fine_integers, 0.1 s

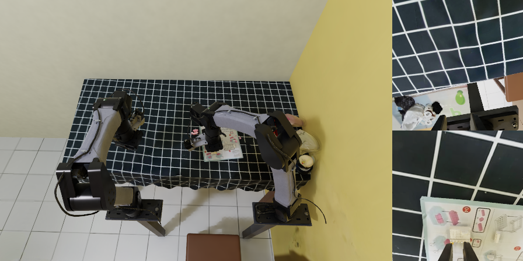R 253 -17 39, -3 -3 -100, 97 23 -3, 12. L 201 292 137, -1 0 -100, -25 -97 0, 26. Camera -174 30 879, 52 2 -85, 3 -100 -1
25282,-1678,3871,19531,24597,-672,1230,20086,29224,13701,31142,-4029,-143,2552

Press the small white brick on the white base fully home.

25575,-1528,5485,19492,24538,-163,1300,20087,29211,13701,31123,-4033,-158,2620
